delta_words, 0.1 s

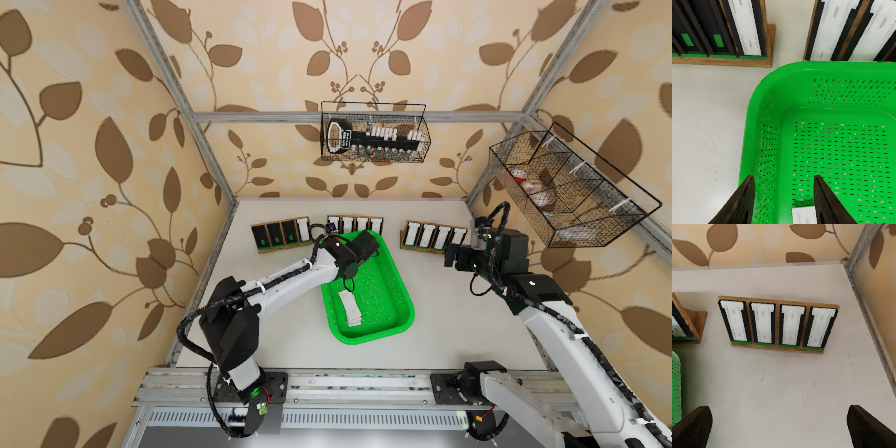R 370 564 362, 7 63 77, 100 -1 -9, 94. L -17 636 378, -22 77 60, 96 5 29, 42. Camera 792, -1 77 63, 100 1 0

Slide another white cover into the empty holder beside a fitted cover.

R right 0 tipaway 0 open 1 L right 12 up 1 near 23 tipnear 3 ccw 3 tipright 3 open 7
